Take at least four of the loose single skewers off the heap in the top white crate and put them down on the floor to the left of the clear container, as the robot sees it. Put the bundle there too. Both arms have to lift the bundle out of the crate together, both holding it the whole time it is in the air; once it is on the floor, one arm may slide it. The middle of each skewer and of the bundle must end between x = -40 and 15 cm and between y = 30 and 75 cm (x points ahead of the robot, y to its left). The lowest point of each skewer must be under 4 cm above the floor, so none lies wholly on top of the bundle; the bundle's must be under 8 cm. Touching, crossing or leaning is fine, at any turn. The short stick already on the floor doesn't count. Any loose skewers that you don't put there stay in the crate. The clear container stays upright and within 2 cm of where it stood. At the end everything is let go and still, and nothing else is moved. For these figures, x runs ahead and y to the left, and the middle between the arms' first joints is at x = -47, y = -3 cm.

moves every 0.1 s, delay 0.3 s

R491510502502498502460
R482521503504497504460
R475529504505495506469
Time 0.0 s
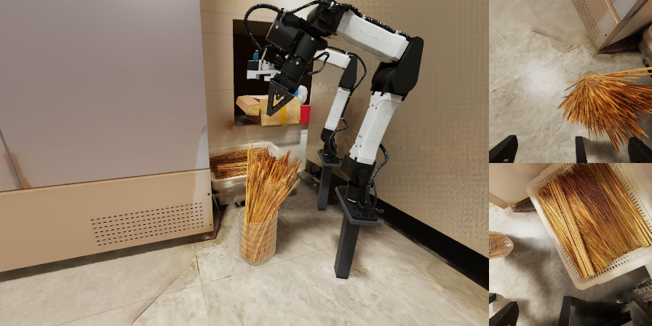C520 R536524543456590504514503599094 L512522410455589508518501598094

R470527505507494509490
R467520506509493512495
R466518507510493514500
R466518507510492514500
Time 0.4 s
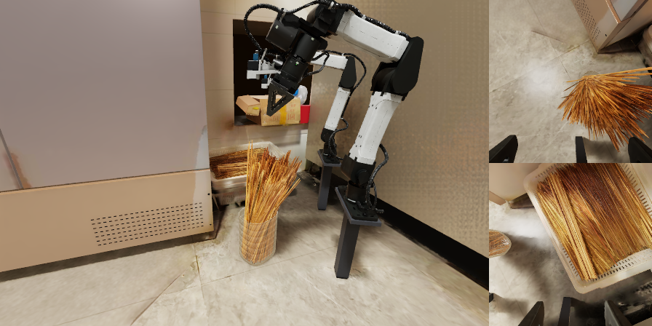C520 R531536543458591502512503599046 L512522410455589508518501598094

R466518508510492514500
R465517508510492515500
R465519507510492514500
R466522507509492513500
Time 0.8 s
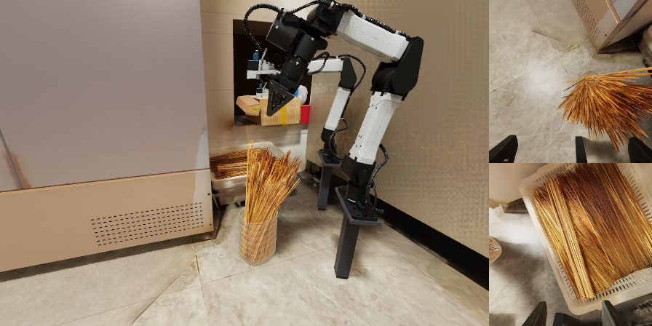C520 R524547545452588504506498600046 L512522410455589508518501598094

R465524507508492512500
R466527507507492512500
R468528506507492512500
R470527506506491512500
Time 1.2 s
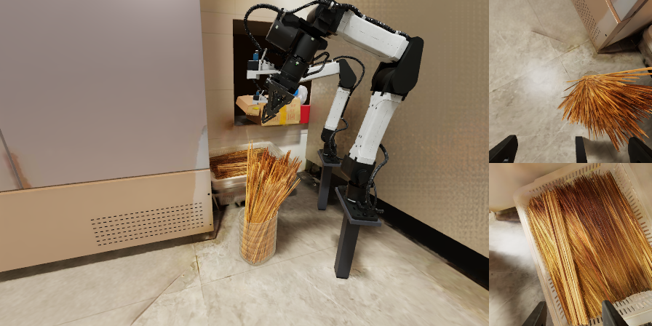C520 R517556546445583506500492600046 L512522410455589508518501598094

R470526505505491512500
R471527505504491512500
R474529504503491512500
R478531505503491511500
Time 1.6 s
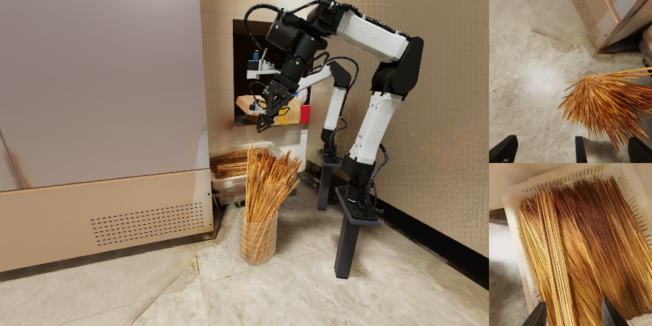C520 R511569548441580507495487599046 L512522410455589508518501598094

R481532506502491511500
R482532506501490511500
R483532507499490510500
R485523505499491510500
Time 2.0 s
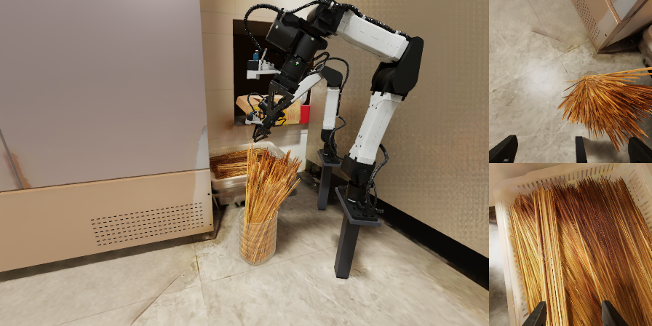C520 R507583550437578505489485598046 L512522410455589508518501598094

R485522507498490509500
R485524508496488509500
R486521507496489508500
R485517509495488507500
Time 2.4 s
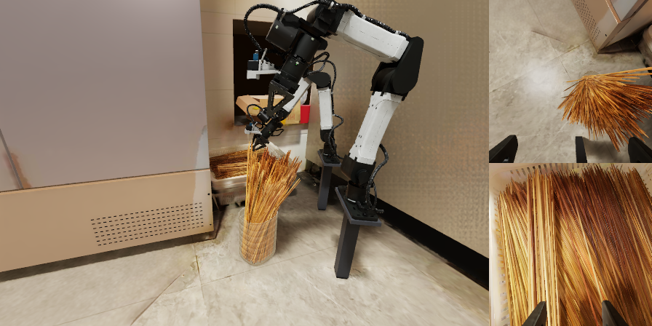C520 R505595552435576500484487598046 L512522410455589508518501598094

R480507509496487508500
R478504511496488509500
R483505508496489507500
R487505504495490505500
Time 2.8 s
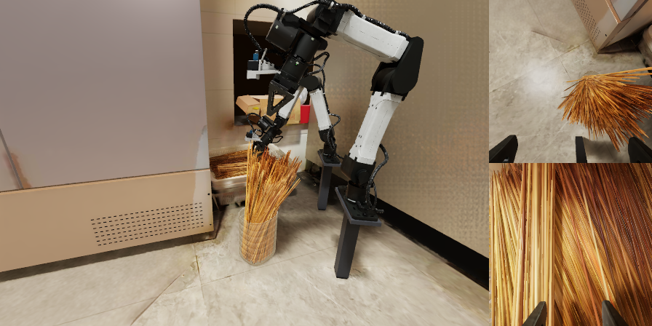C520 R505605556435576491478493597046 L512522410455589508518501598094

R488502503495490504500
R491502503494491503500
R495504501494492501500
R498507499493492500500
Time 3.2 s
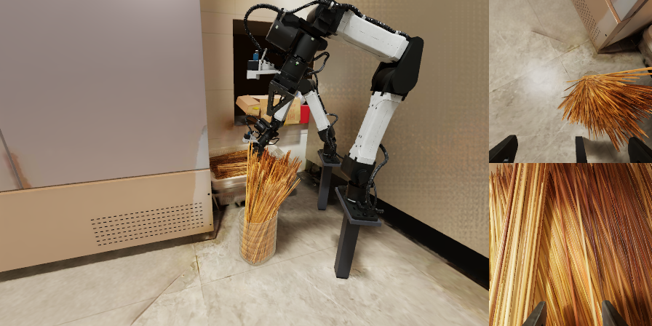C520 R501608560433573485472494596046 L512522410455589508518501598094

R499507498493493499500
R499507499493493499500
R499504497494494500500
R500503495494495500500
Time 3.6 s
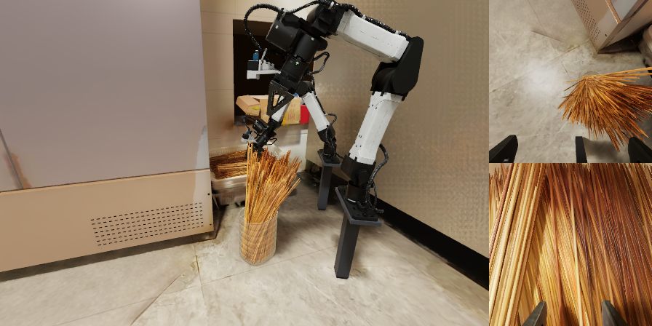C520 R499609562434572480468496595046 L512522410455589508518501598094

R501502493495496500500
R500501494495496500500
R500501495495497501500
R500500495495497501500
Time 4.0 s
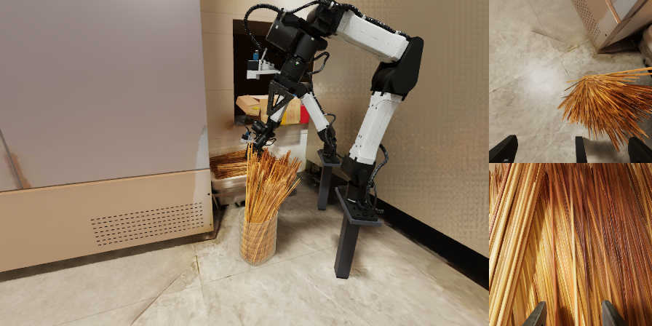C520 R499610563435572478466498594046 L512522410455589508518501598094

R500501495496497501500
R500501496496497500500
R500501496496497500500
R500501496496497500500
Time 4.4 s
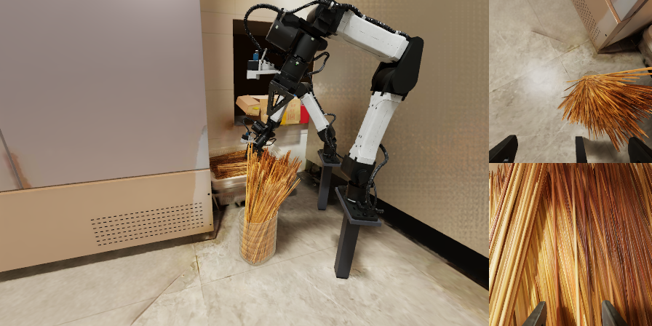C520 R499610562435572477465498594046 L512522410455589508518501598094

R500501496496497501500
R500501496496498501500
R500500496496498501500
R500500497497498500500
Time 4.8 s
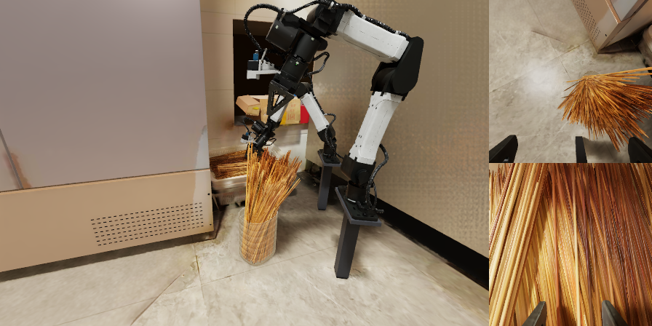C520 R499610562435572477464498593046 L512522410455589508518501598094

R500500497497498500500
R500500497497498500500
R500500497497499501500
R500500497497499501500
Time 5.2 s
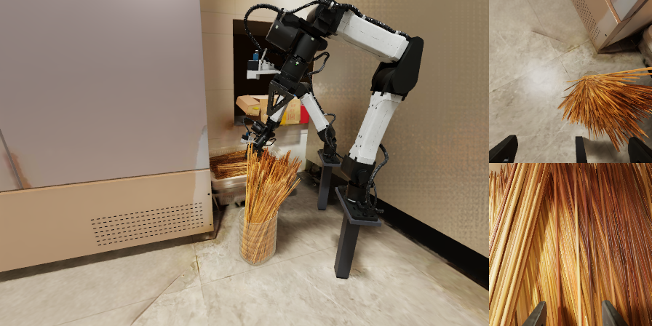C520 R499610562435572476464499593046 L512522410455589508518501598094

R500500497497499501500
R500501497497499501500
R500501497497499501500
R500501497497499501500
R500500497497499501500
R500500497497499501500
R500500498
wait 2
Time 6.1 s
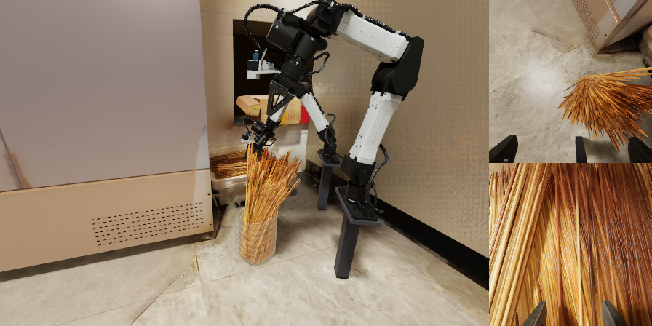C520 R499610562435572475464500593046 L512522410455589508518501598094

hold
hold
hold
hold
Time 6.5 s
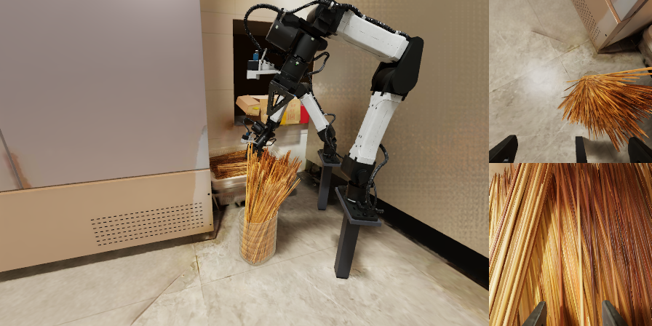C520 R499611562435571474463501593046 L512522410455589508518501598094

hold
hold
R497503506500500500469
R495506512500500500469
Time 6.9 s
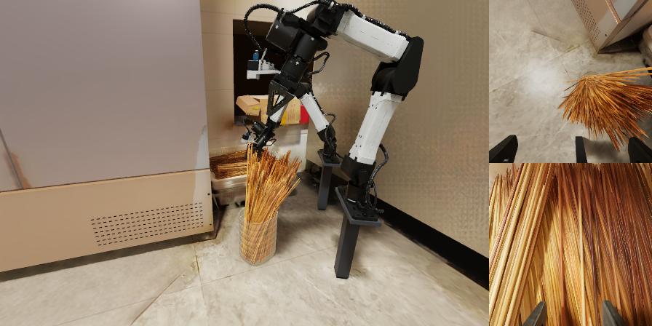C520 R499610561435571473463501593046 L512522410455589508518501598094

R495509516500500499483
R497509514
R499508508
R501509502
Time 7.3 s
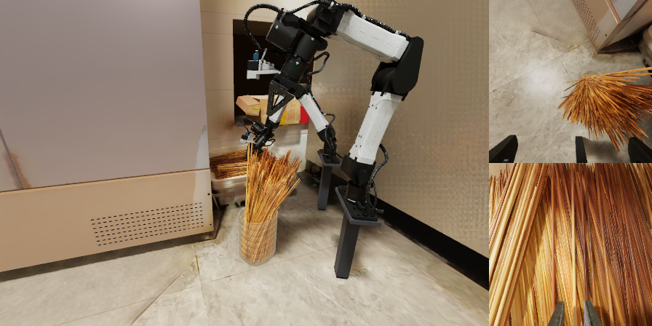C520 R497612565434570474464501593016 L512522410455589508518501598094

R503510498
R503510497
R502510498
R501509499
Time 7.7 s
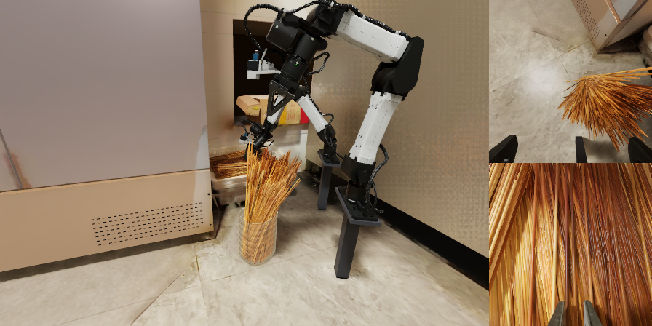C520 R496614568434571474464501593016 L512522410455589508518501598094

R500509500
R501509500
R501509500
R503509499
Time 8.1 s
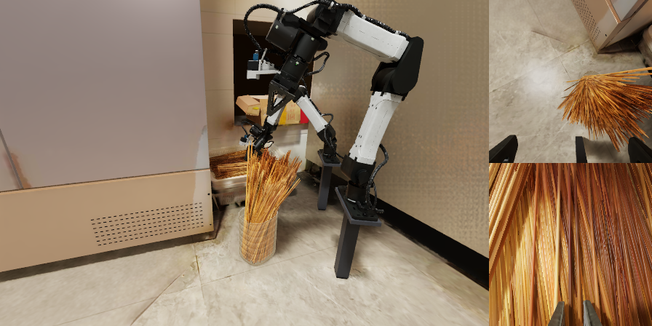C520 R496616567435570472463502593016 L512522410455589508518501598094

R503509499
R504509499
R504509499
R504509499
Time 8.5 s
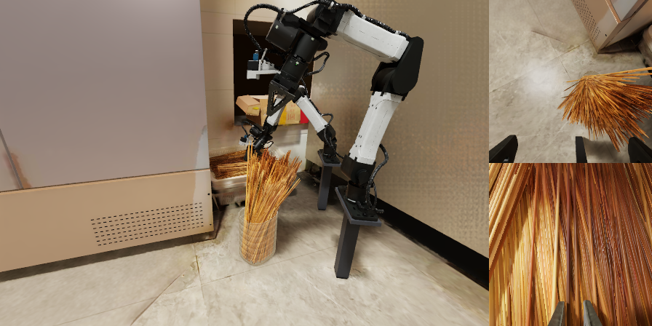C520 R496616567434569472463502593016 L512522410455589508518501598094

R504509499
R504509499
R504509499
R504509499
R505509499501500497500
R505509499501501497500
R505509499501501497490
R505509499501501497490
